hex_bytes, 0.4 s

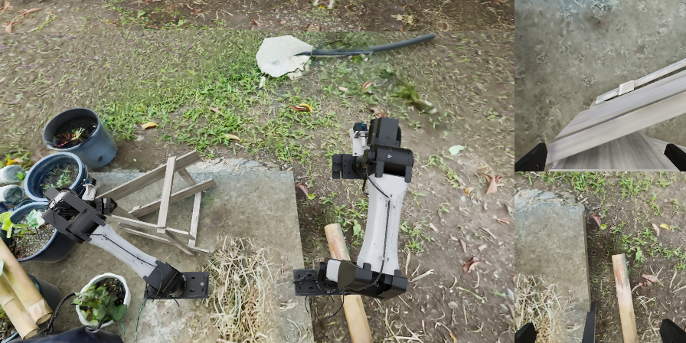R 272 676 383, 1 90 44, 100 0 -1, 95. L -662 1076 426, 10 91 41, 99 -12 2, 95. Camera 1483, 0 88 48, 100 0 0

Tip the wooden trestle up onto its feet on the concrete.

8008008008008008000007FD8067FD800800800000
